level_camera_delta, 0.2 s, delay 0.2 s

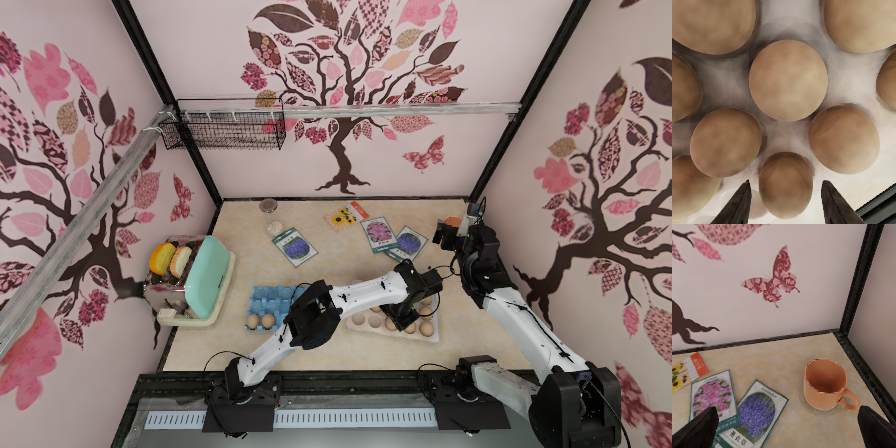R 348 619 510, 14 27 95, 99 4 -15, 94. L 172 831 309, 1 100 0, 57 0 -82, 50. Camera 888, -1 77 64, 100 1 0

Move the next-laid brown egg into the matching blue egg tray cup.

R500500500500500500500 L498506499499501503499
